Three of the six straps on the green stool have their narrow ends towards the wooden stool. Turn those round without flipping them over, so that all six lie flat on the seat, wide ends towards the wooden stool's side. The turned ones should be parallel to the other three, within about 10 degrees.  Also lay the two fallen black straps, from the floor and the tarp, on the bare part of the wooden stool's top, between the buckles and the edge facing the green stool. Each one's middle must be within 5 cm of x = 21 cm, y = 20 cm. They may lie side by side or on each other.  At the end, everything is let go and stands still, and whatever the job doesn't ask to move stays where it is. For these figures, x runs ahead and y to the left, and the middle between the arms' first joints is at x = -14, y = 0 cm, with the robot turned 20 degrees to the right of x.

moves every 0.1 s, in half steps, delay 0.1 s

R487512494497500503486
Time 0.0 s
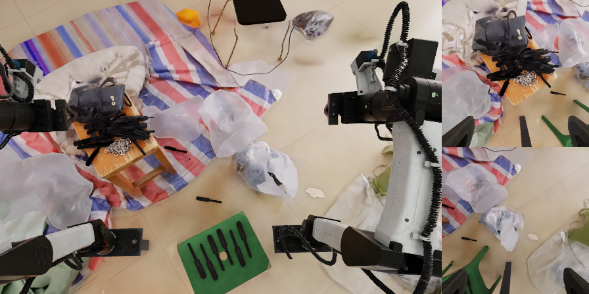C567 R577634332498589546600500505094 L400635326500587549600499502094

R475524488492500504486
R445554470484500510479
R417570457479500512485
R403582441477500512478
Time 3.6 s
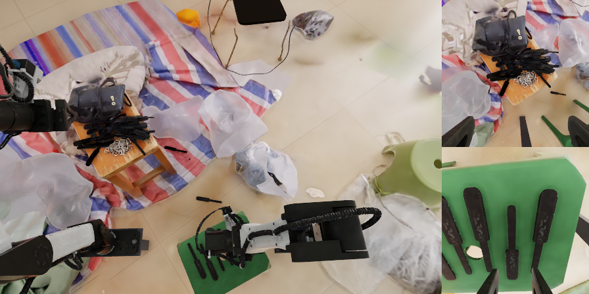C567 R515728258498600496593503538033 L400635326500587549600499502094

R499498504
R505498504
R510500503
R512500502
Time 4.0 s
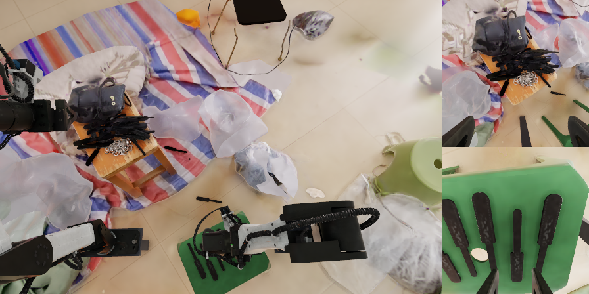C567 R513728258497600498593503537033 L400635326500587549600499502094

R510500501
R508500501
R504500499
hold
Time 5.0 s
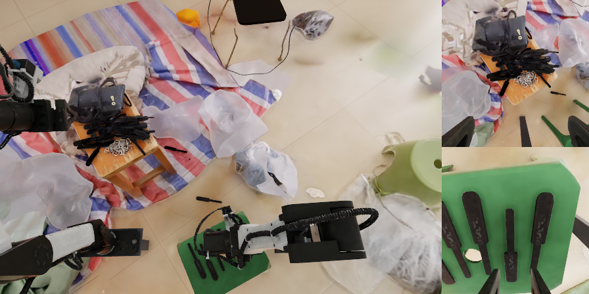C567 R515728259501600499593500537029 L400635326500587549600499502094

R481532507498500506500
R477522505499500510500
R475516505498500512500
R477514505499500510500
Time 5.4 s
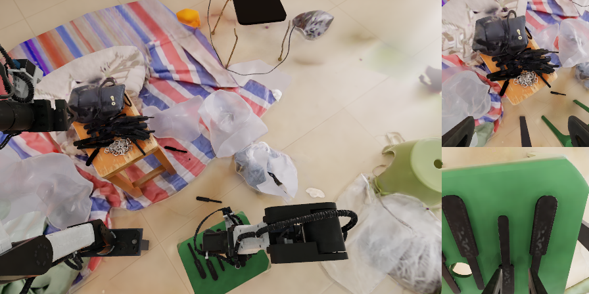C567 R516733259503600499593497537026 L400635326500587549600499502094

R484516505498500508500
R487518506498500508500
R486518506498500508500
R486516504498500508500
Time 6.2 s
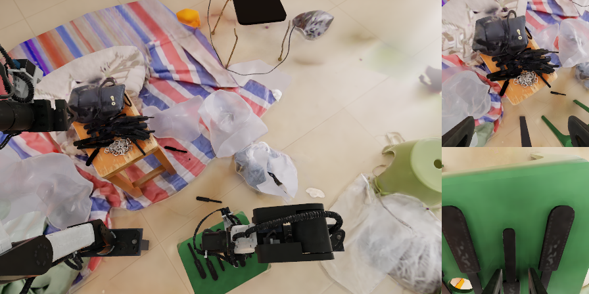C567 R515737259502600499593498536026 L400635326500587549600499502094

R491502503498498508500
R491502503498498508474
R491504503498498506474
R495504503498498506492
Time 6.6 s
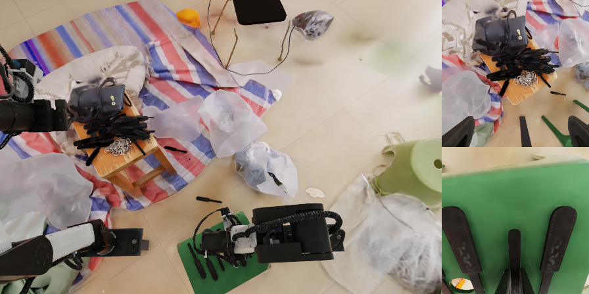C567 R514737259501600499593499536009 L400635326500587549600499502094

R495502503498498506492
R497502503499498504492
R501494503
R504484499
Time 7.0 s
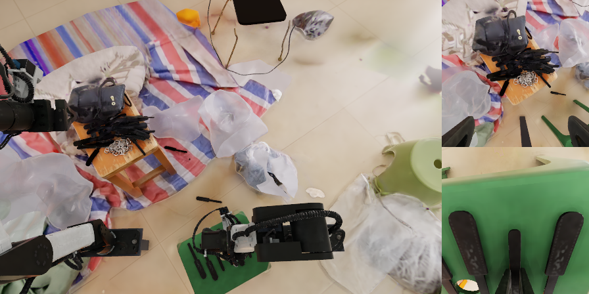C567 R513737260499600499593501537009 L400635326500587549600499502094

R504466499
R505448497
R505452497
R507466498
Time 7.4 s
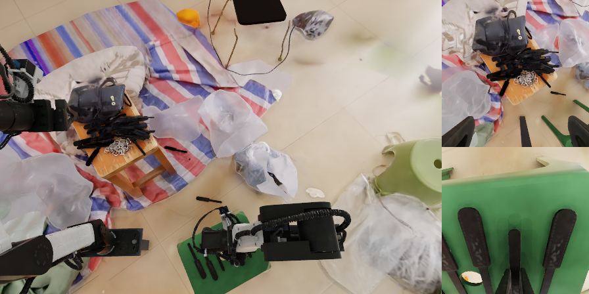C567 R512734260498600499593503537009 L400635326500587549600499502094

R509482499
R507486498
R501486498
R499486497
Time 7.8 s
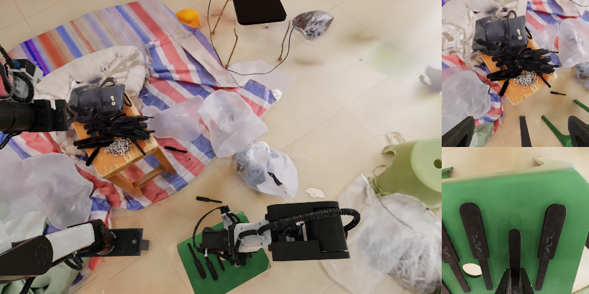C567 R514732260499600499593501537009 L400635326500587549600499502094

R496486499
R492488498
R492494498
R496498499
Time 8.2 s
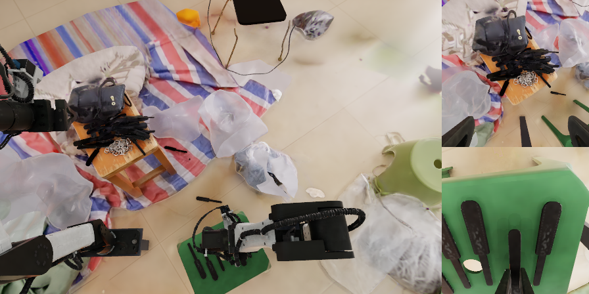C567 R514731260500600499593501537009 L400635326500587549600499502094

hold
hold
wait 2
R499502497499480502492
R501502496499458502492
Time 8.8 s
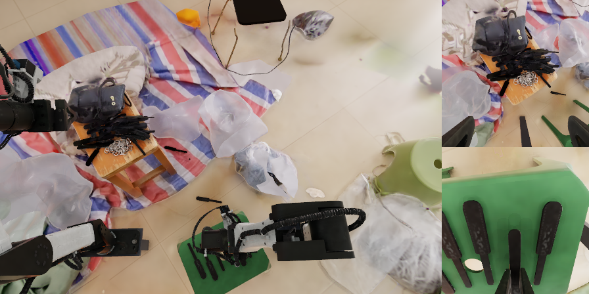C567 R514731260500600499592501538009 L400635326500587549600499502094

R502502492499418502492
R505502491499388502492
R507504492500366500492
R508504488500354500492
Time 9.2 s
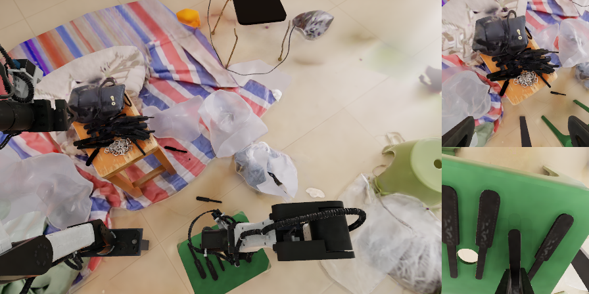C567 R513730260500600498573501568009 L400635326500587549600499502094

R513504487500348500492
R513506487500346500492
R516506490500344500492
R518508489500344500492
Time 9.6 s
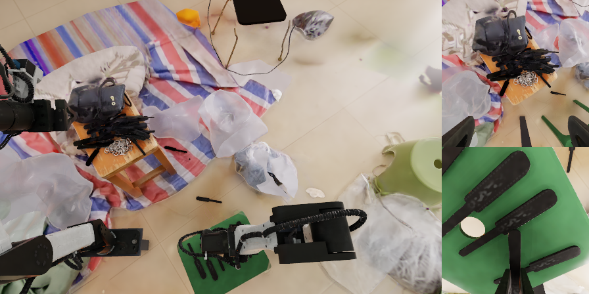C567 R512730260501600498511502599009 L400635326500587549600499502094

R518510489500342500492
R514512488499342502492
R512512489499342502492
R512514489499342502492
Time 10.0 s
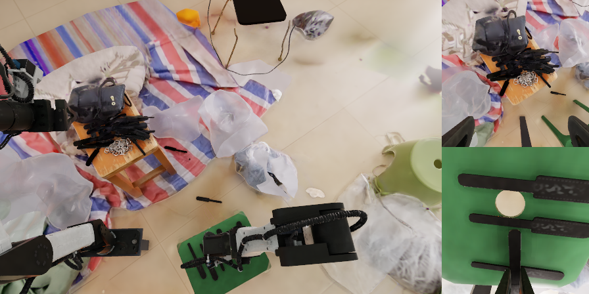C567 R513731259504600499441503580009 L400635326500587549600499502094

R510516489499342502492
R512516489499342502492
R513518492499354502492
R515518492500364500492
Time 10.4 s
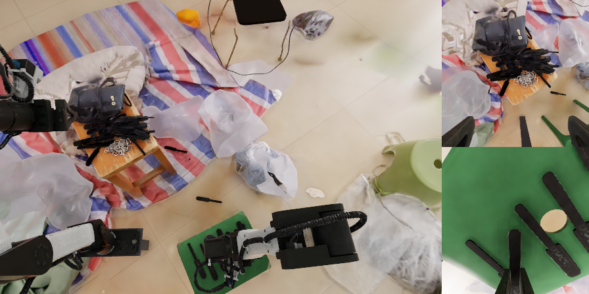C567 R512731257503600501402503519009 L400635326500587549600499502094

R514518494500394500492
R514518494500420500492
R518524497501450498492
R518528497501470498492
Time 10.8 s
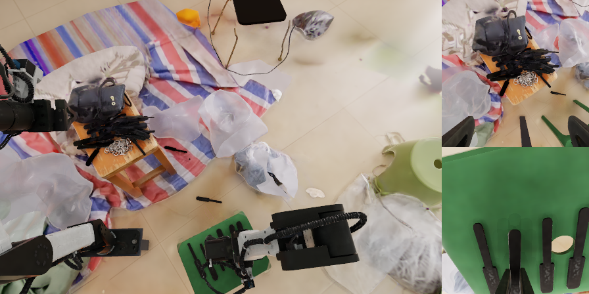C567 R512732255501600501405501470009 L400635326500587549600499502094

R518532497501484496492
R520534498501490496492
R520530498501494496492
R520528498
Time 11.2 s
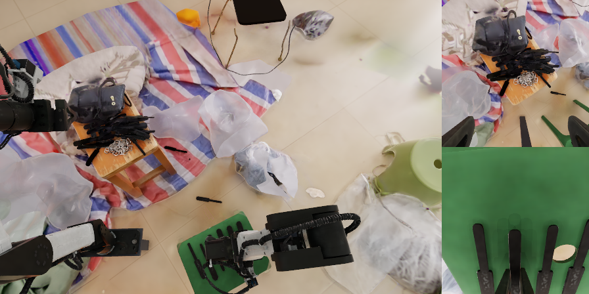C567 R512734255500600501408501462009 L400635326500587549600499502094

R520524498501496496514
R521522499501496496512
R523520499502496494509
R523518499502498494500
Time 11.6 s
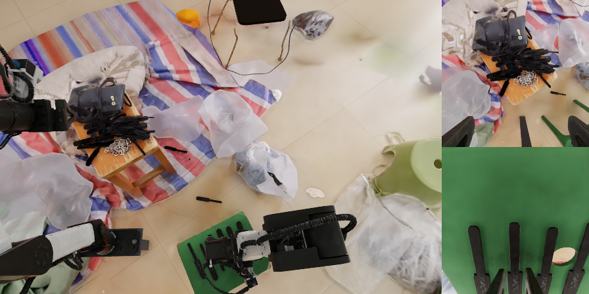C567 R511735255499600501408500461020 L400635326500587549600499502094

R523518499502498494500
R523518499502498494500
R521510500
R510498501
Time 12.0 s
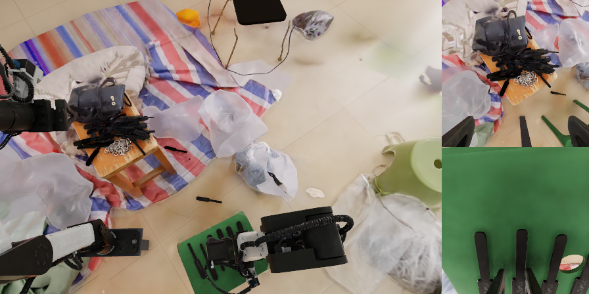C567 R513736254501600502408502460020 L400635326500587549600499502094

R502486501
R500478500
R468464500500498500500
R437452501
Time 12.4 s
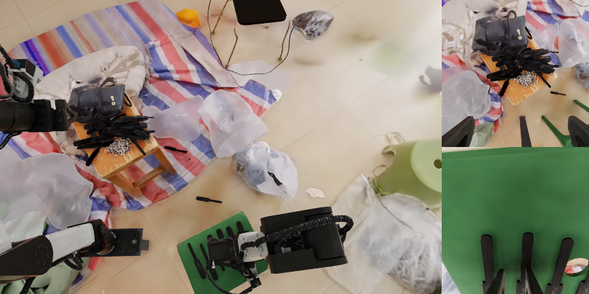C567 R514736254502600502408503460020 L400635326500587549600499502094

R387458499500494500506
R361470499500492500506
R379490505502492492506
R403498509502492488500
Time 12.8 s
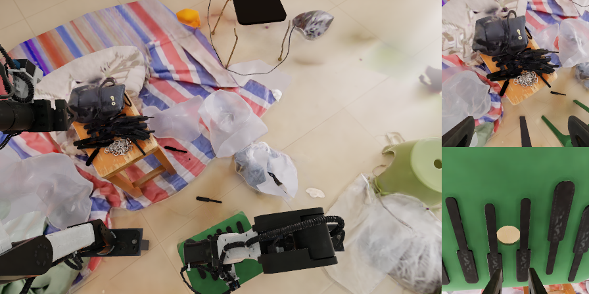C567 R493730252496600501410497457026 L400635326500587549600499502094

R444502509502494488500
R471506512502498488500
R498506512502500488500
R507504511501500490500
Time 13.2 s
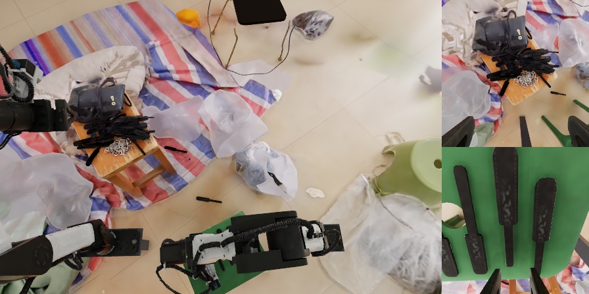C567 R481731252498600501411499454028 L400635326500587549600499502094

R505498512501502492500
R501496511
R501496511
R499496508
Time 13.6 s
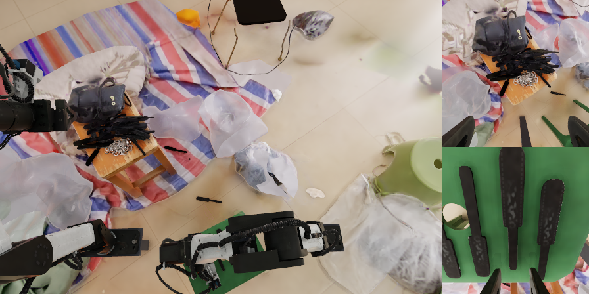C567 R482732253500600502412501453028 L400635326500587549600499502094

R502498507
R503500505
hold
hold
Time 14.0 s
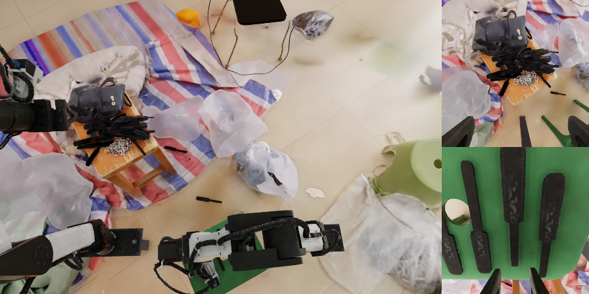C567 R482732254502600502411503454028 L400635326500587549600499502094

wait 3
R504502489
R511504480
R519506468
R528510459
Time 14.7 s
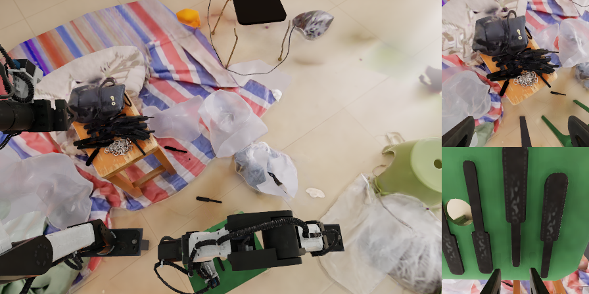C567 R482732253503600502411503454028 L400635326500587549600499502094

R530510459
R521508467
R504506480499506508500
R498508487499506508500
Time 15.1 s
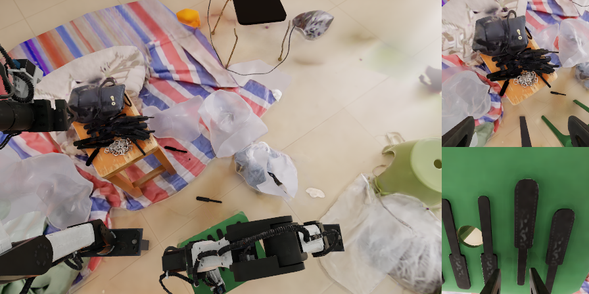C567 R486733249505600502412506452028 L400635326500587549600499502094

R499510491499504508500
R501514492500504506500
R502518492501504504500
R505522491
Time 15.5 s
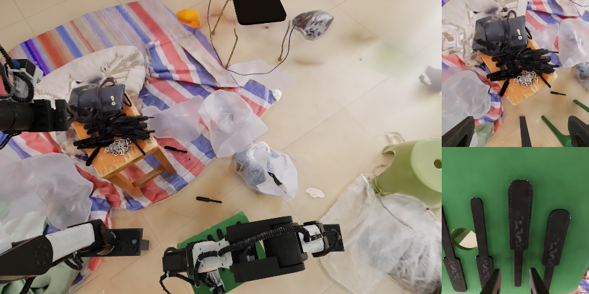C567 R486734248503600502412504453028 L400635326500587549600499502094

R507524492
R504522493
R504518493
R504516493
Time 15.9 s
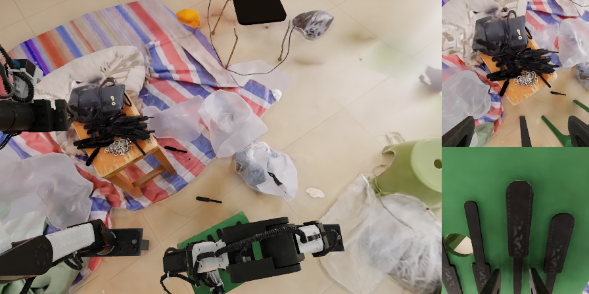C567 R485736248504600502412504453028 L400635326500587549600499502094

R506510494
R506508494
R506506494499502504472
R506506494499502504472
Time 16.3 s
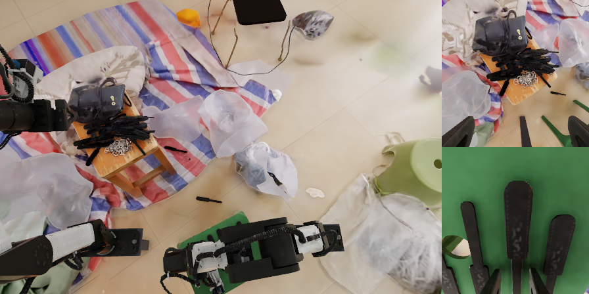C567 R485737248503600502412504453019 L400635326500587549600499502094

R508506494499502504491
R508506494499502504492
R506506494499502504492
R506506494499502502492
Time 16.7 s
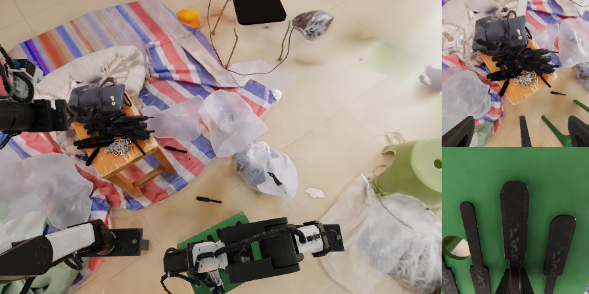C567 R485737248503600502412503453009 L400635326500587549600499502094

R504496493
R502486492
R502468492
R502450492
R502452492
R500456494
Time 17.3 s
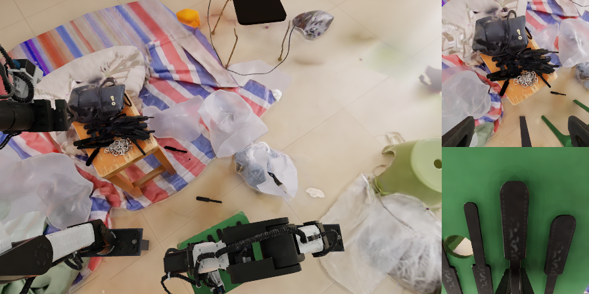C567 R486735248503600503412504453009 L400635326500587549600499502094

R500468494
R500474494
R498476493
R496476492
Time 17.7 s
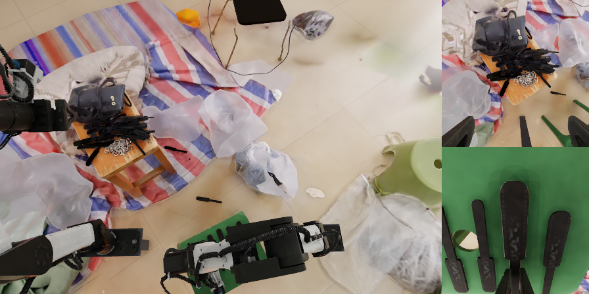C567 R486734248503600503412504453009 L400635326500587549600499502094

R496478494
R495484496
R497492497
hold
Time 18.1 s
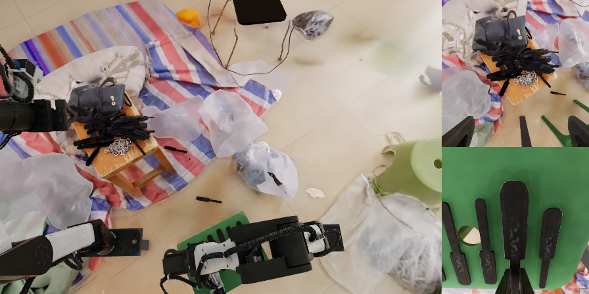C567 R486731248502600502411503454009 L400635326500587549600499502094

R497500497
R494500498
R494500498
R494500498
R494500498
R494500498
hold
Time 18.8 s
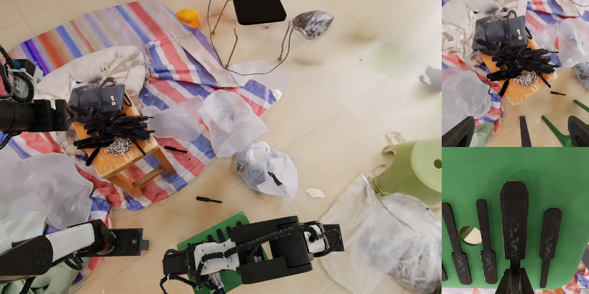C567 R486731247502600502411503454009 L400635326500587549600499502094

hold
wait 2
R501502498500522500492
R501502498500544500492
R501502496500584500492
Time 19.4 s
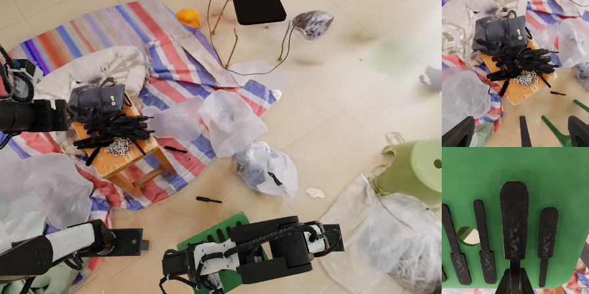C567 R486731247502600502409503458009 L400635326500587549600499502094

R504502495500616500492
R504504493500638500492
R505504491500648500492
R504504493500654500492
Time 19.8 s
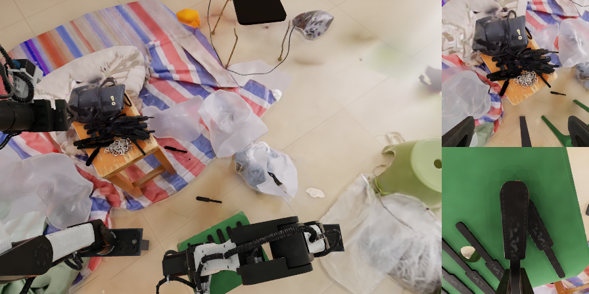C567 R486731247503600501400503509009 L400635326500587549600499502094

R506506494500656500492
R506506494500658500492
R506506494502660501492
R508510494502660501492
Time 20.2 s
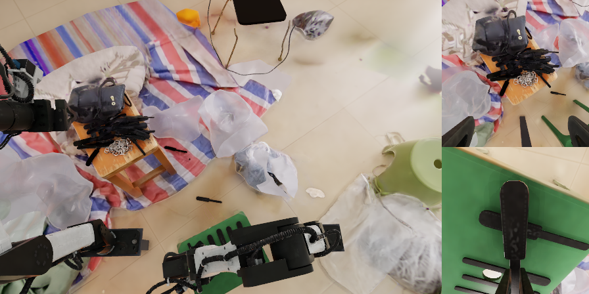C567 R487731247503600499432502574009 L400635326500587549600499502094

R508512494502660501492
R508514496502660501492
R509516497502660501492
R509518499502660501492
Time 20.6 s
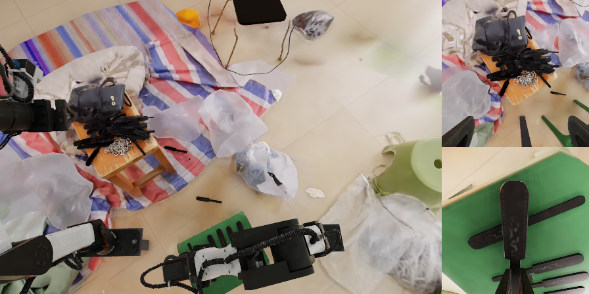C567 R489731246502600498502502600009 L400635326500587549600499502094

R509520499502660501492
R511522499503650499492
R513524500503640499492
R514524502503608499492
